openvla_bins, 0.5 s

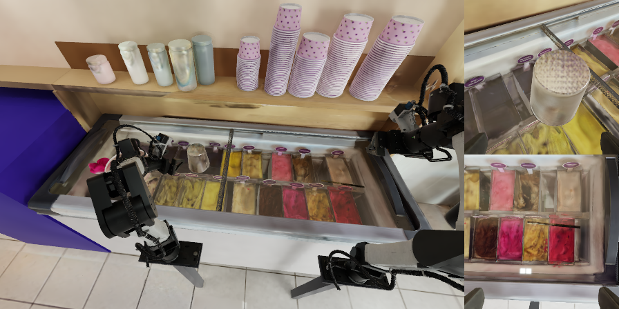R 467 -12 591, 2 21 98, 100 7 -4, 94. L -243 9 816, 53 -21 82, 81 43 -41, 94. Camera 783, 0 -65 -76

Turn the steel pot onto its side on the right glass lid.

128 128 128 128 128 128 255 132 132 144 140 142 135 255
